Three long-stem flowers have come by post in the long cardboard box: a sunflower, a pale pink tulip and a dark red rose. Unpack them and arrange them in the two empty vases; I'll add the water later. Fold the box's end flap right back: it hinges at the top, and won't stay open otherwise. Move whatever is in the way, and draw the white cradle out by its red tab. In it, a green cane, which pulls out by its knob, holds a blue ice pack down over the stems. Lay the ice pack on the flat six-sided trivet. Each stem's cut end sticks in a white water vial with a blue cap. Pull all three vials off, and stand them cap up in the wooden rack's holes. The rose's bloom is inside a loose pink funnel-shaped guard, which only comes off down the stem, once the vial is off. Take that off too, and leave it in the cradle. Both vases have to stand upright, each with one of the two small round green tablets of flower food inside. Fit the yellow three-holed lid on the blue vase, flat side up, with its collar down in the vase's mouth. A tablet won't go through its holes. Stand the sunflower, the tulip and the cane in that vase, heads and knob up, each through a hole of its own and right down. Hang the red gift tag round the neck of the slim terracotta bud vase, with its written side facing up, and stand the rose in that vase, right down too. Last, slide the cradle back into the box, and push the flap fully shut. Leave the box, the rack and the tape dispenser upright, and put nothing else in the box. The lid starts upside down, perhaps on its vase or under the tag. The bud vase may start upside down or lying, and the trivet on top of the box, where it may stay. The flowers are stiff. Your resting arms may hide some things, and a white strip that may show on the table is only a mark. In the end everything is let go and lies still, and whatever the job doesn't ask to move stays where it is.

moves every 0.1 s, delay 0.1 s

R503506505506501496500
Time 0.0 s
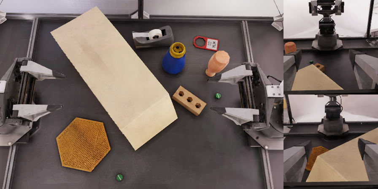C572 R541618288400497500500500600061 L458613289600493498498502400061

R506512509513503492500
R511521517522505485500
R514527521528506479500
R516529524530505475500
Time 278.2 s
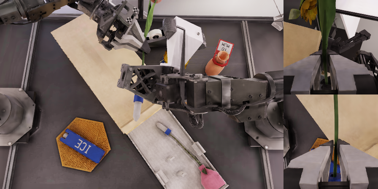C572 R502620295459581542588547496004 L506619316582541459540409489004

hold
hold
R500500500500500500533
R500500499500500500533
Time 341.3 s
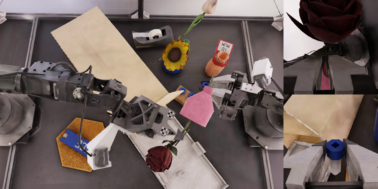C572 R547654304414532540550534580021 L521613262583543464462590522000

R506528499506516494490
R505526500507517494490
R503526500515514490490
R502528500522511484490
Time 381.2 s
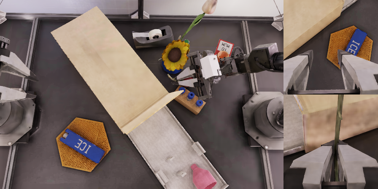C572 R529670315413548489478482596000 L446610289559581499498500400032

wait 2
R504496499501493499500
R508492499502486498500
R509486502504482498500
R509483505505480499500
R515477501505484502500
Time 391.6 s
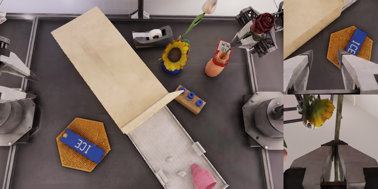C572 R569640331412492453545513412000 L446610289559581499498500400032

R496528497504499498500
R496529500504499498500
R496528501504499498500
R497526501504499498500
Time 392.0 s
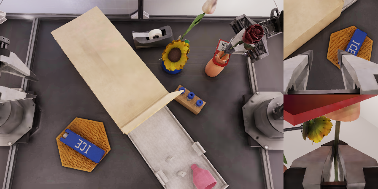C572 R568650331412496453545516412000 L446610289559581499498500400032

R497524502504499498500
R498515501503500498500
R500507500
hold
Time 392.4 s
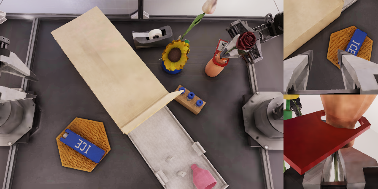C572 R567657331411499454545517413000 L446610289559581499498500400032

hold
hold
hold
hold
hold
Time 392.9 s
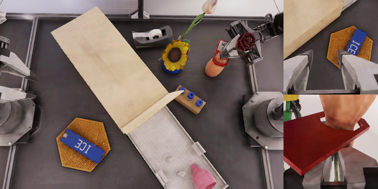C572 R567657331411500454546517413000 L446610289559581499498500400032

hold
R499499499499500500538
R500499500499500500538
R500499499500500500528
R500499499499500500509
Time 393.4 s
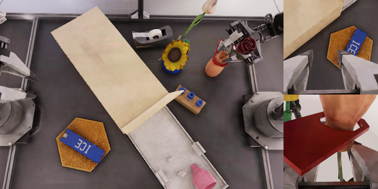C572 R567657331411500454546517413037 L446610289559581499498500400032

hold
hold
hold
hold
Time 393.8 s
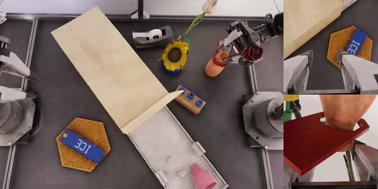C572 R567657331411500453546517413038 L446610289559581499498500400032

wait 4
R511500506
R522500513
R537500523
R545501529
R549497530
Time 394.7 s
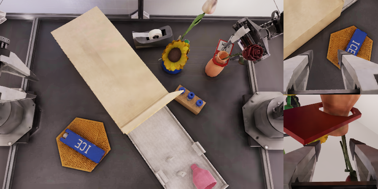C572 R576657335412499453546517413038 L446610289559581499498500400032

R550493529
R535470518
R520449508
R507434498
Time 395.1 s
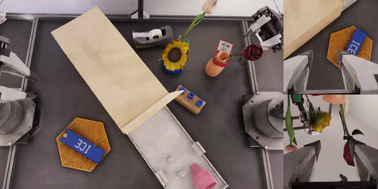C572 R590650342411498454546515412038 L446610289559581499498500400032

R501430495504499499500
R492439485502492490500
R484449476500485481500
R476468468499478474500
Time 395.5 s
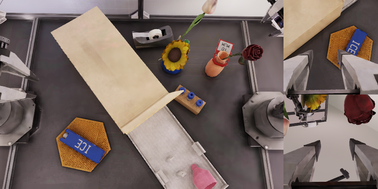C572 R589628337414504448552509415038 L446610289559581499498500400032

R474483465499475471500
R476492463502476469500
R478494462504476468500
R482495461508476469500
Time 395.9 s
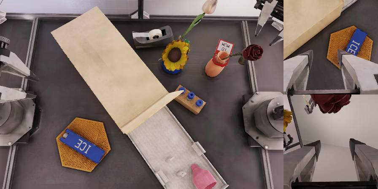C572 R580621322444531423574478437038 L446610289559581499498500400032

R484496461511476469500
R487498461515476471500
R489499461517475473500
R491500462521474476500
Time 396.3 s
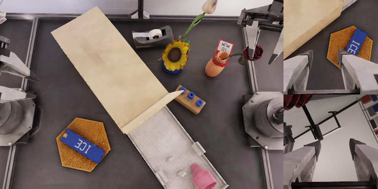C572 R575620308481552417578457455038 L446610289559581499498500400032

R492501463523473479500
R493503464525471483500
R493505465526471486500
R492507467526470491500
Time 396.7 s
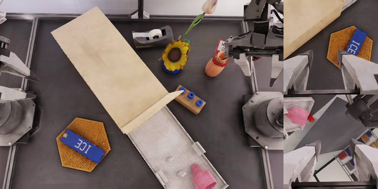C572 R573622291530572438578444472038 L446610289559581499498500400032

R491509467526469494500
R489512467526468497500
R486514466525467498500
R484518464525468501500
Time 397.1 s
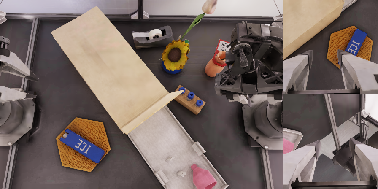C572 R572626278553582478581443488038 L446610289559581499498500400032

R482520462525468503500
R482524457525468506500
R481527454525468508500
R482531449525468512500
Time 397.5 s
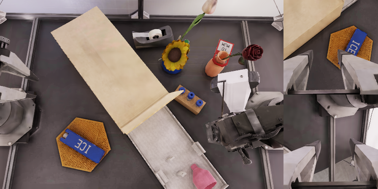C572 R569633266553583519584446503038 L446610289559581499498500400032

R482534445524469515500
R484538441522470519500
R486541439521472521500
R488544438518473524500
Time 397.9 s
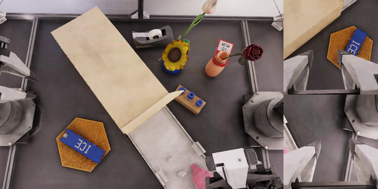C572 R565646248526577559587455520038 L446610289559581499498500400032

R490545439515475526500
R492547439511476527500
R493549440508477528500
R495546444504479527500
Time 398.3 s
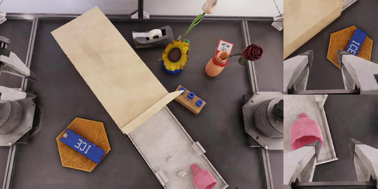C572 R563666226481563576588478541038 L446610289559581499498500400032

R496544448501480526500
R496532460499485520500
R495522469499489514500
R494510481499494508500
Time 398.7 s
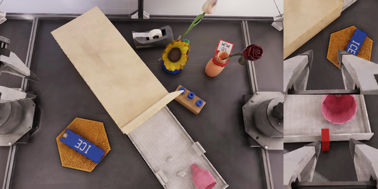C572 R563678214455553572583495555038 L446610289559581499498500400032

R494503489498497505500
R495498492498498503500
R495497492498498503500
R495498493498498502500
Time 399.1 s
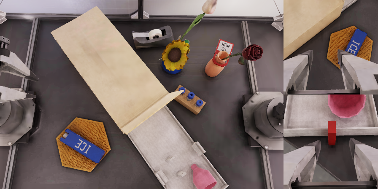C572 R563681212451551571582498557038 L446610289559581499498500400032

R496497493498498502500
R496497493498499502500
R496497493498499502500
R496498493498499502500
R496498494498499502500
R496497494498499502500
R496497494498499502500
R496497494498499502500
R496497494498499502500
R491502501498499502500
R487508510
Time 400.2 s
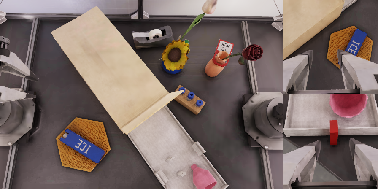C572 R562681211450551570581500558038 L446610289559581499498500400032

R485511519
R483512524
R483509523
R484506520
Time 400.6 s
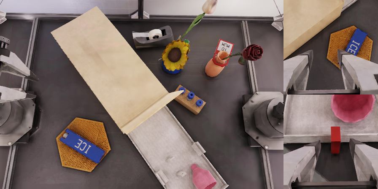C572 R558686218450551570581499558038 L446610289559581499498500400032

R490500513498500501500
R494496506
R497495502
R498495501
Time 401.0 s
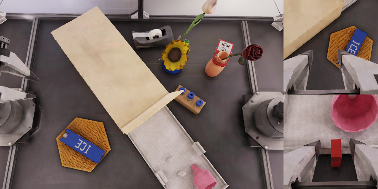C572 R555687220450551570581500558038 L446610289559581499498500400032

R498498501
R499500501500499500500
hold
R499499501
R499498502
R499499502
R499499502
R499499501
R499498501
R499498502
R499498502
R499499501
R499498501
R499498501
R499499501
R499498501500499500494
R499498501500499500494
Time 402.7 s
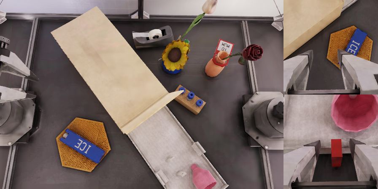C572 R555688220450552570581501558036 L446610289559581499498500400032

R499499501500499500488
R499498502501499500488
R499498502501499501488
R499498501500499500488
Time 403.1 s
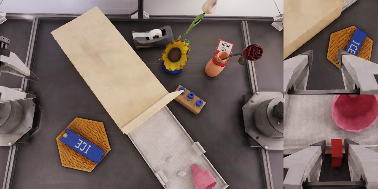C572 R555688220450551569581501558020 L446610289559581499498500400032

R500498502500500500489
R500498502500500500491
R500498502500500500493
R500499502500500500495
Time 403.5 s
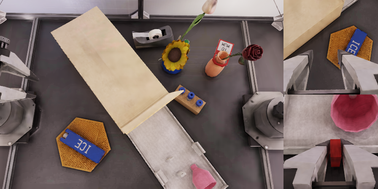C572 R555688220450551569581501558012 L446610289559581499498500400032

R500498502500500500495
R500499501500500500504
hold
hold
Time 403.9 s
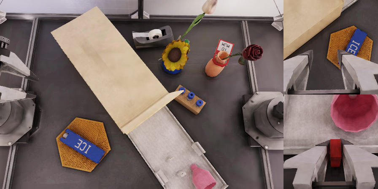C572 R555688220450551569581501558012 L446610289559581499498500400032

hold
hold
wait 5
R495499507
R491499515
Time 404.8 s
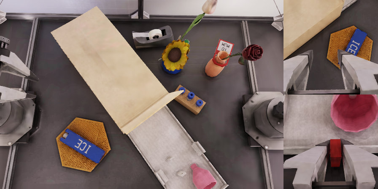C572 R555688221450551569581500559012 L446610289559581499498500400032

R485499521
R482499525
R477500530
R474500533
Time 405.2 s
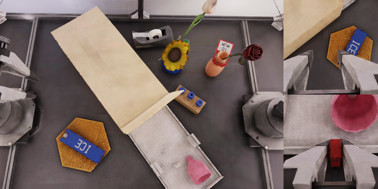C572 R550687230450552569581500559012 L446610289559581499498500400032

R472501536
R471500537
R471500536
R471500536
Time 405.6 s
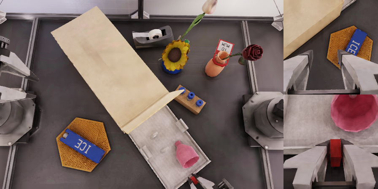C572 R542687241450552569581501559012 L446610289559581499498500400032

R472501536
R472501537501499499500
R472501537
R472501537500500498500
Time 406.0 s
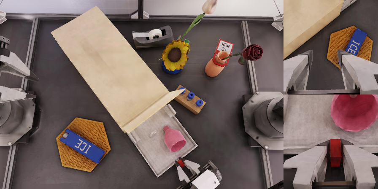C572 R532687253449552569581501558012 L446610289559581499498500400032

R472501537
R472501536
R470500536499500500500
R469500534
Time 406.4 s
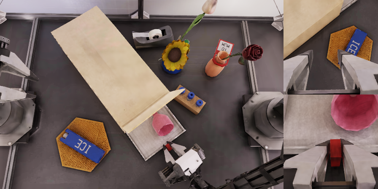C572 R522687267450553569581502558012 L446610289559581499498500400032

R470503536
R472506537500499498500
R472506536
R472505534
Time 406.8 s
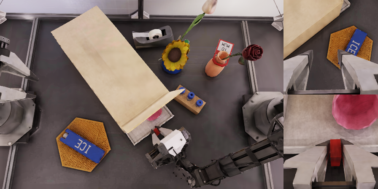C572 R513687279450553568581501559012 L446610289559581499498500400032

R476504528
R480505522
R484505516
R485505514
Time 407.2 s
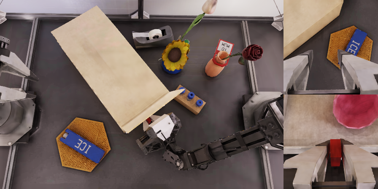C572 R507687288450554568581501559012 L446610289559581499498500400032

R486506513
R487506514
R490503510
R494500506499501500500
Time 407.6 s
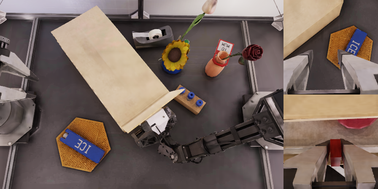C572 R503687293450554568581501559012 L446610289559581499498500400032

R496501503
R496501503
R496501502
R496501502
R496501502
R497501502
R497501502
R497501502
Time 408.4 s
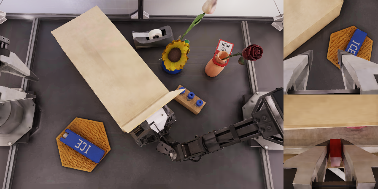C572 R503687293450554568581501559012 L446610289559581499498500400032

R497501501
R497501502
R498501501
R498501501
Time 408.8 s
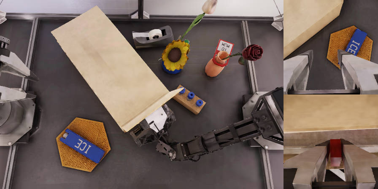C572 R503687293450554568581501559012 L446610289559581499498500400032

R499501501
R499501501
R499502501
R498501501
R498501501
R499501501
R499501501
R499501501
R499502501500500500517
R499501501500500500517
R499501501501500500511
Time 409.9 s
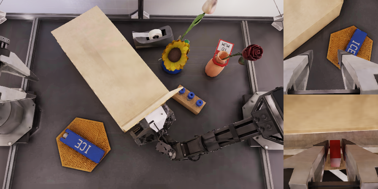C572 R503687294450554568581501558026 L446610289559581499498500400032

hold
R499501498
R499501498
R498501497
R499502498
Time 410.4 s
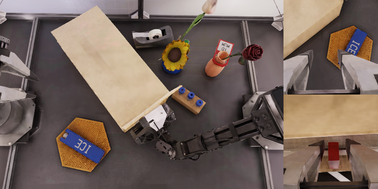C572 R503687294451554568581501558027 L446610289559581499498500400032

R499501497
R500501497
R500501497
R500501497
R500501498
R499501498
R500501498
R500501498
R500501498
R500501498
R500501498
R500501498
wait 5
R506494491 L509508495500495502469
R513487483 L519516491501489504469
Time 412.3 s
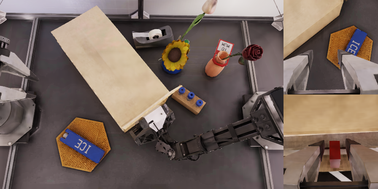C572 R503687294450554568581501558027 L446610289559581500500500400025

R523473475499497499500 L534530483505482503482
R531463472499495498500 L543539479509475501500
R538450484497489496500 L541536481511479496500
R542445496496484493500 L534530486511484492500
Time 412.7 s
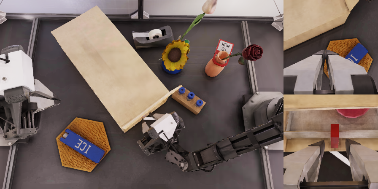C572 R510678285448555565578500562027 L458620283555582517525503403000

R544441505495480492500 L528524492510485490500
R544442508495479491500 L527522492509485490500
R544443509494479491500 L532527487509485484500
R544445509494479491500 L539532484510485479500
